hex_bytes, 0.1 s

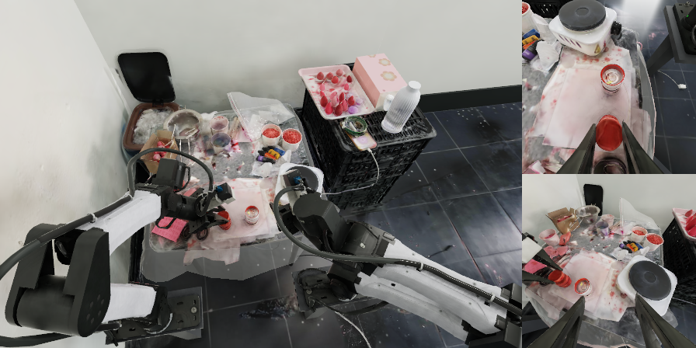R 59 633 333, -41 51 76, 88 0 48, 63. L -104 710 327, 68 72 16, 24 -2 -97, 31. Camera 775, 0 84 54, 100 0 0

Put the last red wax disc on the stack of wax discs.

80080080080080080052D800800800800800800BB3
